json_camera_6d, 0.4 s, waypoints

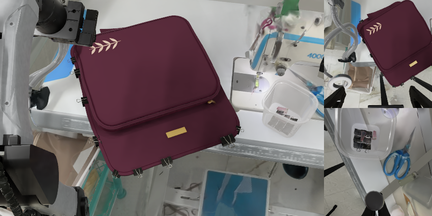R 401 -14 836, -17 29 94, 50 -80 34, 6. L -174 -137 713, 8 11 99, 98 15 -10, 93. Camera 821, 0 -58 -82
{"right": {"position": [0.401, -0.014, 0.836], "rotation": [-0.848, -0.530, 0.009, 0.502, -0.796, 0.338], "gripper": 0.006}, "left": {"position": [-0.174, -0.137, 0.713], "rotation": [0.160, -0.983, 0.093, 0.983, 0.151, -0.100], "gripper": 0.093}}

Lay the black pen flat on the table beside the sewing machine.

{"right": {"position": [0.477, 0.039, 0.867], "rotation": [-0.756, -0.654, 0.024, 0.608, -0.689, 0.394], "gripper": 0.000}, "left": {"position": [-0.174, -0.137, 0.713], "rotation": [0.160, -0.983, 0.093, 0.983, 0.151, -0.100], "gripper": 0.093}}
